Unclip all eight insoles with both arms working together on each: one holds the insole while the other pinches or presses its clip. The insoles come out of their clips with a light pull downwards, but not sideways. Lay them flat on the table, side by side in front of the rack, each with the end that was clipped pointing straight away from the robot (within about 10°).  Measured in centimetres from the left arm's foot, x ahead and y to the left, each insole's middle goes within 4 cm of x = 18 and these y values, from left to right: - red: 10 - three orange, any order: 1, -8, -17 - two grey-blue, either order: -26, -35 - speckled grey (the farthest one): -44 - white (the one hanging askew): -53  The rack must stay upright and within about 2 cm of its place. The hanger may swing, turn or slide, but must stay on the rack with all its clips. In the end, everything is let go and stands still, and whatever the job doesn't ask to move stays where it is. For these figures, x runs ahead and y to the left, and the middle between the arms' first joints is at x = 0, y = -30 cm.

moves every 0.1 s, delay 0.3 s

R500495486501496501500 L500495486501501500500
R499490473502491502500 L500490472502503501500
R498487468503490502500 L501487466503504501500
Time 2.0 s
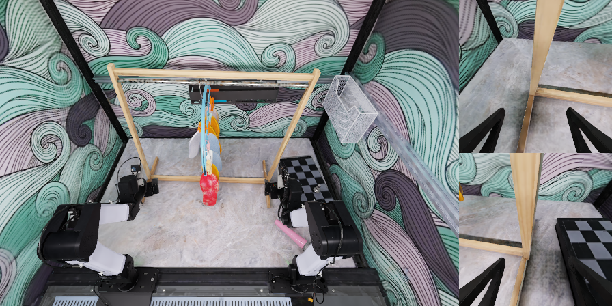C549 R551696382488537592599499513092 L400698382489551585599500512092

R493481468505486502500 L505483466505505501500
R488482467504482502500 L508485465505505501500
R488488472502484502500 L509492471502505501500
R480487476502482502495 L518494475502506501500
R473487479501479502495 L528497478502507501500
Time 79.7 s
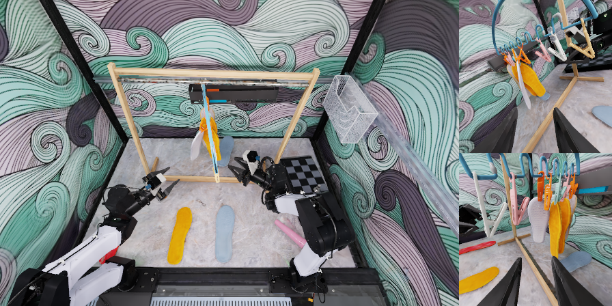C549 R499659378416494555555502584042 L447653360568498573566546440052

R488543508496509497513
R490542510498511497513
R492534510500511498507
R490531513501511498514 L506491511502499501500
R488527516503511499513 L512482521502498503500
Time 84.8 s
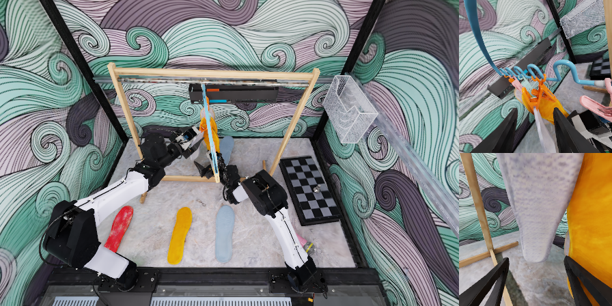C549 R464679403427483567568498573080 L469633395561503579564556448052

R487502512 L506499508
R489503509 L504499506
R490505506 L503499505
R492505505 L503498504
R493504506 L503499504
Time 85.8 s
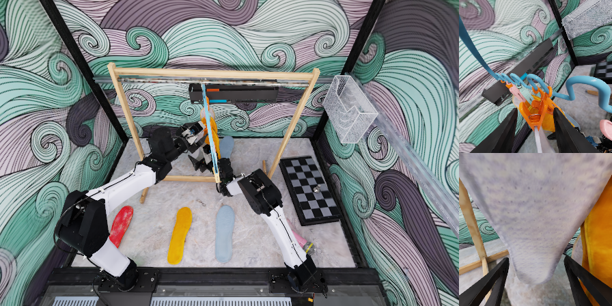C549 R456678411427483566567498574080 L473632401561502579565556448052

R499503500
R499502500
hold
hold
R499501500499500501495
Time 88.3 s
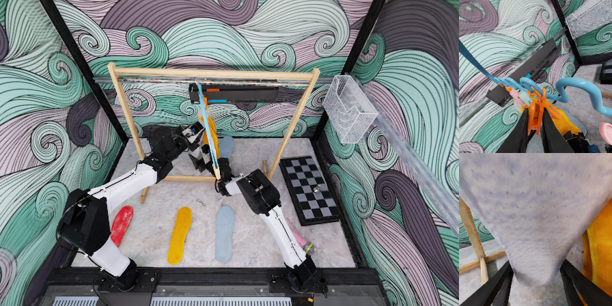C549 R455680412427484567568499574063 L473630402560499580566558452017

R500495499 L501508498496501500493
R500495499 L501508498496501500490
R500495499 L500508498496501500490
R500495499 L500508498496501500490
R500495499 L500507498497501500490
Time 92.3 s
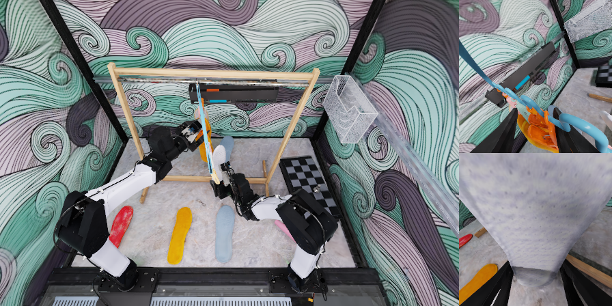C549 R484687375442537572581519555063 L473629401561500579567555449052

R534531461477507487500 L488488481
R531531464479506487500 L488490483
R532528462478506487500 L485490481
R534529459477507486500 L481492480
R532526463479506487500 L482495482
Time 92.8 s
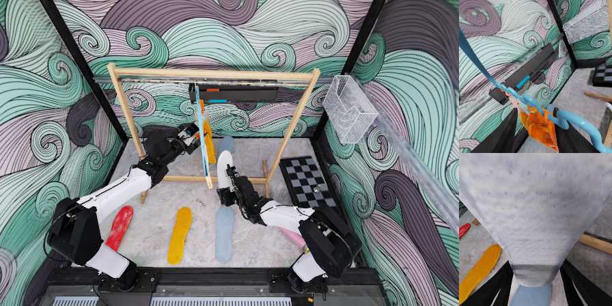C549 R492689364450556566586523546063 L471628396561499579566555449052

R533523461479506487500 L483501483500499499500
R535523460478507487500 L485507485498499497500
R530519464481506488500 L487508487498499497500
R531516463480506488500 L488512490497497493500
R532515461479506488500 L489516491496496490500
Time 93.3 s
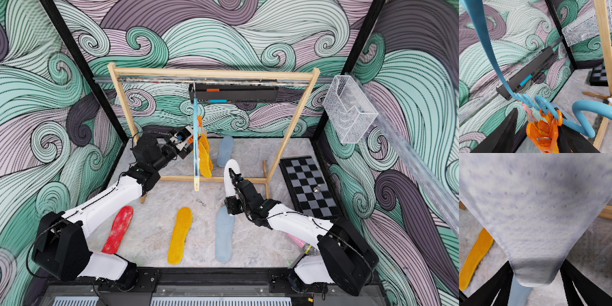C549 R502694352460574554591523535063 L466626389561498579567555450052

R529512465482505489500 L490515493496496491500
R530512462481505489500 L489514493496495490500
R532512459479506489500 L488511493496494488500
R528510463481505490500 L489509493497494489500
R530510461479505490500 L488511494496494489500
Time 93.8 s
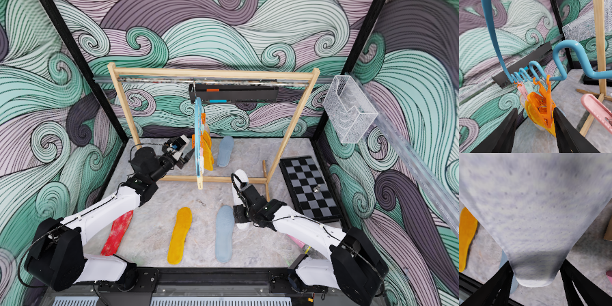C549 R511698340472587540595520524063 L463635385559498580572545448052

R532510458478505489500 L489513493496494488500
R529509462480505490500 L490512493497494489500
R531508459480505490500 L490513492496494489500
R533508457478505489500 L489513492497493488500
R530507461480505490500 L490510493497494489500
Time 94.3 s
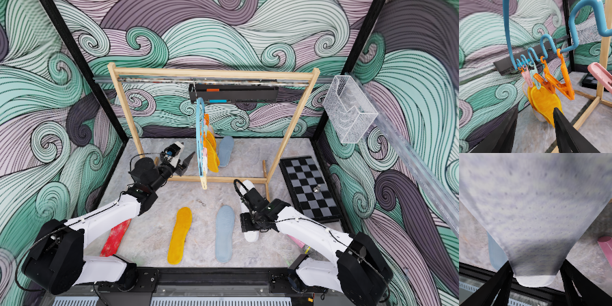C549 R519701328482596522598515515063 L459643382554497584580532449052

R533509457478505489500 L489513493497494488500
R535509453477505488500 L489513494496493487500
R532509456479505489500 L490513494497494489500
R530518458480504489500 L490517494495494489500
R527524462482503490500 L489520495495493488500
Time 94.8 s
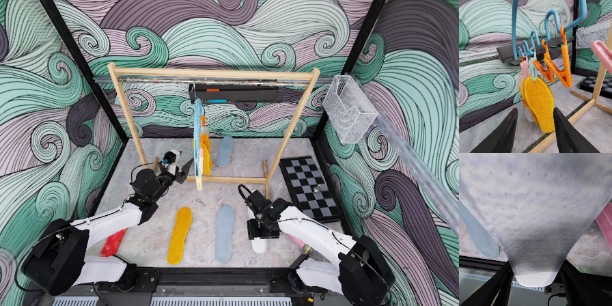C549 R527702319490599506599510507063 L456650379549496587586517452052

R523522469485502492500 L491519496495494491500
R517522476488501493500 L494513499496496494500
R511520484492500496500 L495504501499497497500
R509521486493500496500 L496502501
R509519487494500496500 L497505501
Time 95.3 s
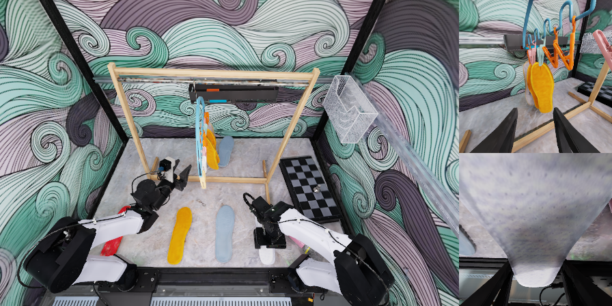C549 R534708310497600491600503501063 L453656376544496590590503456052

R509516488494500496500 L497507502498498501500
R507511490494500496500 L497508502498498502500
R506507491494500496500 L497508502498498502500
R504504492494500496500 L498508502498498502500
R503502494494500496500 L498508501498498502500
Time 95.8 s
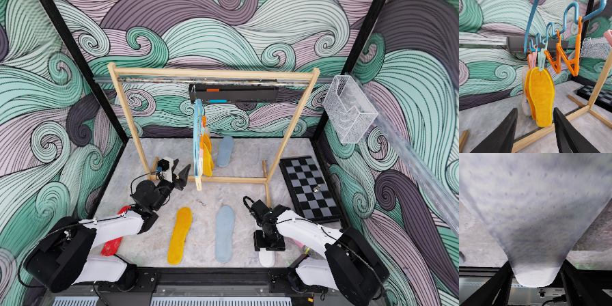C549 R534714309497599490600503501063 L453655375543493590590500457052

R504501493494500496500 L498508502498498502500
R505500493495500496500 L497508502498498502500
R506500491495500497500 L497508502498498502500
R507500490494500496500 L498508502498498502500
R507500490494499496500 L498508501498498502500
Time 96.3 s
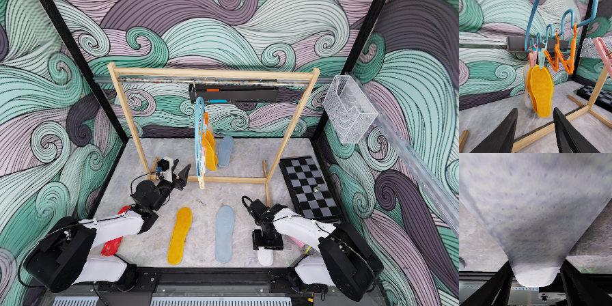C549 R533715311498599490600502500063 L453655376543493590590500457052

R507500490494499496500 L498508502498498502500
R507500490494499496500 L497508502498498502500
R507500490495499496500 L498508502498498502500
R507500489494499496500 L498508502498498502500
R507500489494499496500 L498508501498498502500
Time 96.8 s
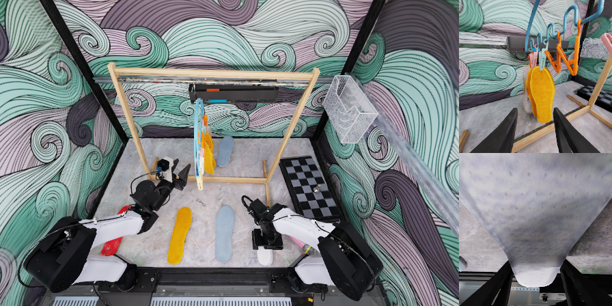C549 R533715311497599490600503500063 L453655376543493590590500457052

R507500489494499496500 L498508502498498502500
R507500489494499496500 L498508502498498502500
R507500489494499496500 L498508502498498502500
R507500489494499496500 L498508502498498502500
R507500490495499497500 L498508501498498502500
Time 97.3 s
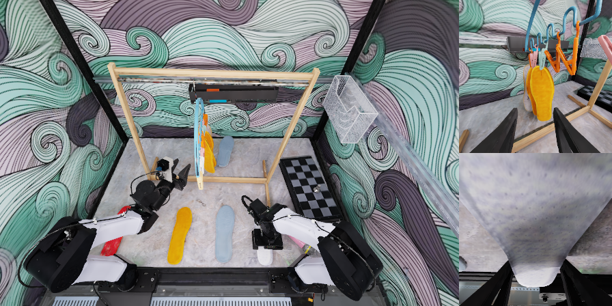C549 R533715311497599490600503500063 L453655376543493590590500457052

R506499492496499497500 L498508501498498502500
R504499494497500498500 L499506500
R503499496 L500506500
R503500496 L500506500
R503500497 L500506500
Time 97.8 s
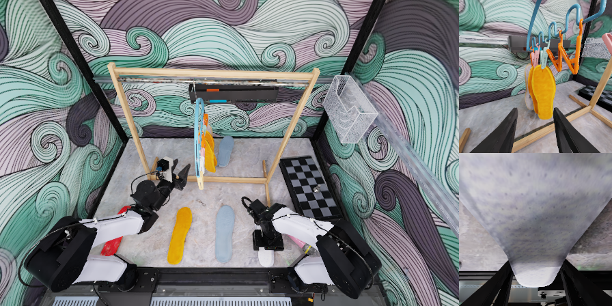C549 R534715309500599486600500500063 L452656376541493591591499458052

R503500497 L500506500
R503500497 L500506500
R503500497 L500506500
R502500497 L500505500
R502500497 L500503500
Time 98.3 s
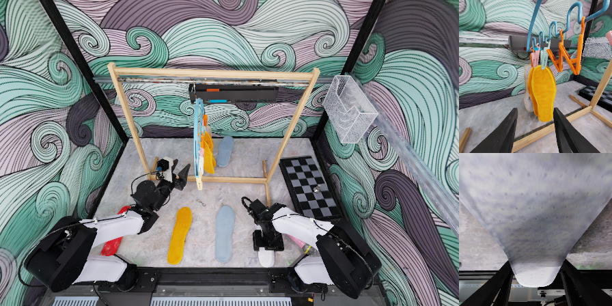C549 R534715309500599486600500500063 L452656376541494591591499459052

R502500498 L500503500
L500502500
L500503500
L500503500
L500502500
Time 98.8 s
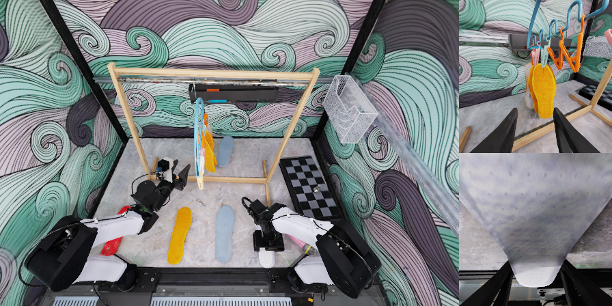C549 R534715309501599485600499500063 L452656376541494591591499459052

L500502500
L500502500
L500502500
L500502500
hold
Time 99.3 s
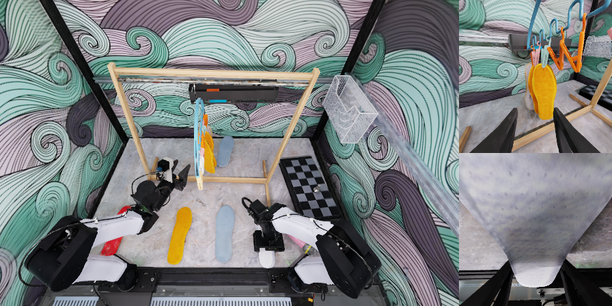C549 R535715308501599484600499500063 L452657376541495591591499459052

hold
hold
hold
hold
hold
R500497502501505500500
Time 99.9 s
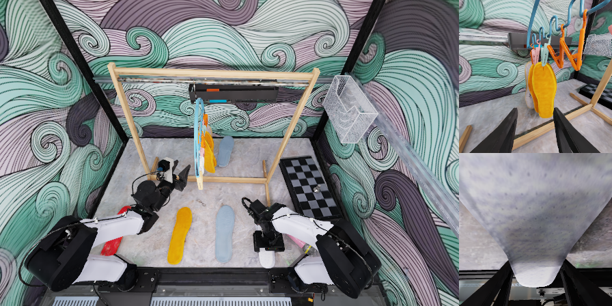C549 R535715308501599484600499500063 L452657376541496591591500459052

R501494503500509500500
R501496505501512500500
R500499507501514501500
R500502507501512501500
R499502506501509501500
R498502504502506500500
R498502503501505500500
R499501503501504500500
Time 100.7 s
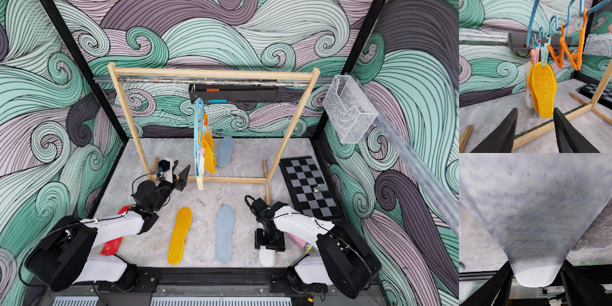C549 R535715309499599484599499490063 L452657376541496591591500459052

R499501503501504500500
R499501502501503500500
R499501502501503500500
R499501502
R499501502
R499501502
R499501502
R499501501
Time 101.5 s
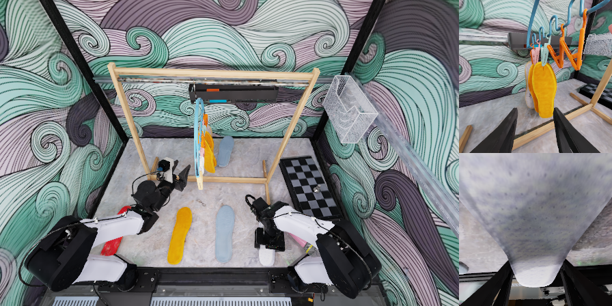C549 R535715310499599484599499487063 L452657376541496591591500459052

hold
hold
hold
hold
R500500500500500500514
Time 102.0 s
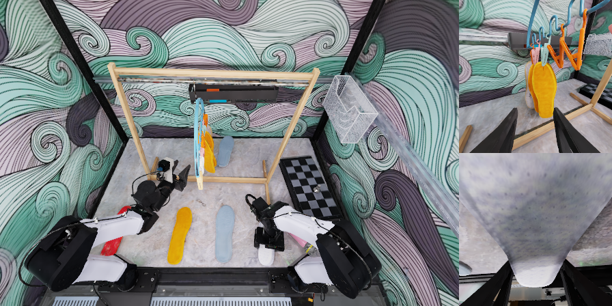C549 R535715310498599485599500485063 L452657376541496591591500459052

R500499501501500501514
R496487506507500505509
R492475512513499509500
R489465516518499512500
R489462517519498512500
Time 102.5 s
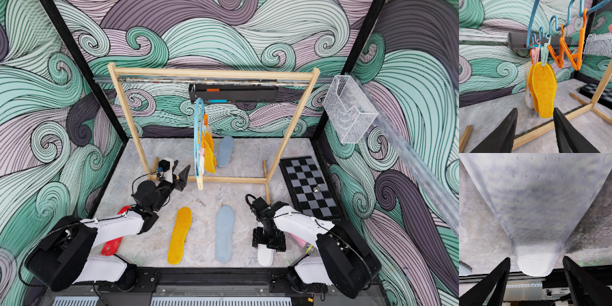C549 R535714311497599486599500485076 L452657376541496591591500459052

R486464522518494511500
R484467527518490510500
R480468532519487509495
R478468536521484510495
R482474530517487508495
